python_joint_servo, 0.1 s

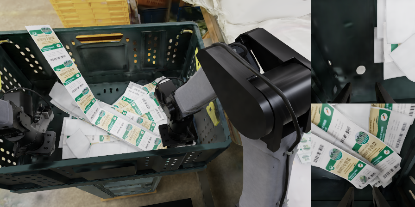R joints 19 125 48 -20 1 15, 241 -148 -97, -11 -5 -99, 6 -100 4, 31. L joints 6 134 51 -6 1 17, 292 264 -137, 1 0 -100, -19 -98 0, 38. Camera 73 -9 588, 41 -13 -90, -15 -99 7
right.servo_j([0.326, 2.180, 0.843, -0.344, 0.026, 0.265])
right.gripper.move(0.031)
left.servo_j([0.100, 2.340, 0.895, -0.107, 0.015, 0.290])
left.gripper.move(0.038)

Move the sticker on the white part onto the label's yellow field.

right.servo_j([0.326, 2.229, 0.832, -0.332, 0.013, 0.254])
right.gripper.move(0.030)
left.servo_j([0.108, 2.394, 0.916, -0.094, 0.011, 0.305])
left.gripper.move(0.037)
